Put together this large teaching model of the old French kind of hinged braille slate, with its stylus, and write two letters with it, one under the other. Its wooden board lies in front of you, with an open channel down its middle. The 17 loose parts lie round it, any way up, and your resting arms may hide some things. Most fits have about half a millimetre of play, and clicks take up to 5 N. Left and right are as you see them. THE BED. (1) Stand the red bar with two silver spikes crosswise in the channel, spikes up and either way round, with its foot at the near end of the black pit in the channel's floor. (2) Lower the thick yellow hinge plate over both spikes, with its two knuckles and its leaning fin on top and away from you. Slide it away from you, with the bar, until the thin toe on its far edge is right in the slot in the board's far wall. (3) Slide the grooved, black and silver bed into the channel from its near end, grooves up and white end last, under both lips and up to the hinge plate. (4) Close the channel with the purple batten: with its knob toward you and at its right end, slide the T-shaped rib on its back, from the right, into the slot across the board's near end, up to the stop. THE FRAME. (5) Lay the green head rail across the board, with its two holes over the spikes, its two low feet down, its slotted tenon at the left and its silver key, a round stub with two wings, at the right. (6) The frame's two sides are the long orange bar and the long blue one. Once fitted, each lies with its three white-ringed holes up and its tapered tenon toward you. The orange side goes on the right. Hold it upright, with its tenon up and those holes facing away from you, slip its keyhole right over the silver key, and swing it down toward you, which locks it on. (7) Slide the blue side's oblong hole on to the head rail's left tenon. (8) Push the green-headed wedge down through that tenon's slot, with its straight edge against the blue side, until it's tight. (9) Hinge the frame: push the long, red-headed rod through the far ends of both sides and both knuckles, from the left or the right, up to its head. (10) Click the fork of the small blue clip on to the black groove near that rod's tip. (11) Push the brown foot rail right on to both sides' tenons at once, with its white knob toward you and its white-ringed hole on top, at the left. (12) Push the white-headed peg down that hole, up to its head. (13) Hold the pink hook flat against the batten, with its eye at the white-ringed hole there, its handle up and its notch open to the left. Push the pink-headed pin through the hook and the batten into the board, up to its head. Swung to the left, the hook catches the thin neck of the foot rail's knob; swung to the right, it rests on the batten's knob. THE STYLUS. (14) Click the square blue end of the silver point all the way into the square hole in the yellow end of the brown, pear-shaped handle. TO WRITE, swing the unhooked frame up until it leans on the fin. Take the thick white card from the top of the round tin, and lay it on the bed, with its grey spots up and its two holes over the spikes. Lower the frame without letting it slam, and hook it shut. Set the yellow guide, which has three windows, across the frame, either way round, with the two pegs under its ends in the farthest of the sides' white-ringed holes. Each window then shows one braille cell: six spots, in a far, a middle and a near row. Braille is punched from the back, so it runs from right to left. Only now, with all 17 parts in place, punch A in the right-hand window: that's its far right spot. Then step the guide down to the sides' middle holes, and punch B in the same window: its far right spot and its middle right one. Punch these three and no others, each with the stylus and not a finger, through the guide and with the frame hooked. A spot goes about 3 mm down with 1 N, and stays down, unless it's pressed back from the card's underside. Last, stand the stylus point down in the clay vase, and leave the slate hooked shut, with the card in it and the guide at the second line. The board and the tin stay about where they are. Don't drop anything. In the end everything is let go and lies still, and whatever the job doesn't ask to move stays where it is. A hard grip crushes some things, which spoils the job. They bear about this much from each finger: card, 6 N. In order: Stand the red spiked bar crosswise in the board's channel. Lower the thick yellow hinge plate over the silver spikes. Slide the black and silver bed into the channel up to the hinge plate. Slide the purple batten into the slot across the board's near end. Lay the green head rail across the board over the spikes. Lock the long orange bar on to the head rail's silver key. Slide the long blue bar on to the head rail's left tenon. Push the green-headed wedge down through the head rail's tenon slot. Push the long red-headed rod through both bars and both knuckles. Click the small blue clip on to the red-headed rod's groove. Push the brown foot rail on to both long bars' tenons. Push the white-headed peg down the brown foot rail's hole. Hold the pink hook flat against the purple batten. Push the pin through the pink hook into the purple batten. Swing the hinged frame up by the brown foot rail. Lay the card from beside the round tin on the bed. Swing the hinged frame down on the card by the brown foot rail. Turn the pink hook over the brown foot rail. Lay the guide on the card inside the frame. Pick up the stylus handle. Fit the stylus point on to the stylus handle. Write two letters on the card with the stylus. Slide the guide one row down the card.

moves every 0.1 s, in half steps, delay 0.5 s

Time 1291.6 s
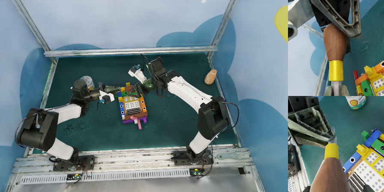C558 R480686369420559507541547578060 L468685374593508535514581443011

R492438515532528549500
R494438515534528549500
R498436516534530551500
R500434516534530551500
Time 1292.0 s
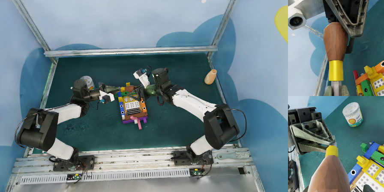C558 R480686369411541521541548577060 L468685374593508535515581443011

R502440516529528547500
R506446515527528543500
R508446513522524538500
R509450509520520532500
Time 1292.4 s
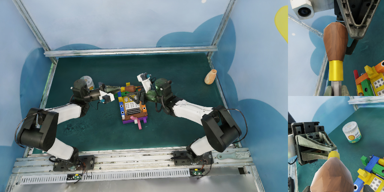C558 R479685369409521535541547578060 L468685374593508536515581443011

R509462509512514521500
R507478507507510511500
R505488506503508506500
R502496504500506502500
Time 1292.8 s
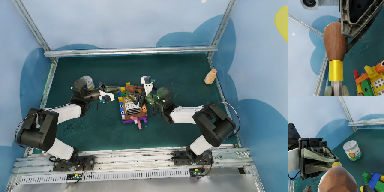C558 R479682370411500546541546579060 L468685374593508536515581443011

hold
hold
hold
hold
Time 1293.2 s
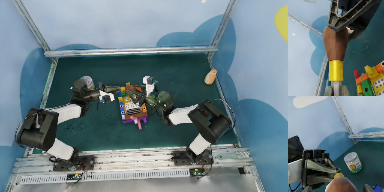C558 R480678371414489550541545579060 L468685374593508536515581443011

hold
hold
hold
hold
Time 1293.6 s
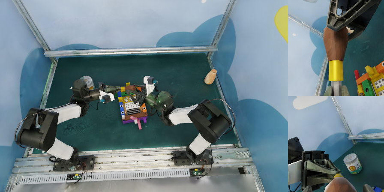C558 R480678371415488551541545579060 L468685374593508536515581444011

hold
hold
R500500498500500500492
R500500500500500500492
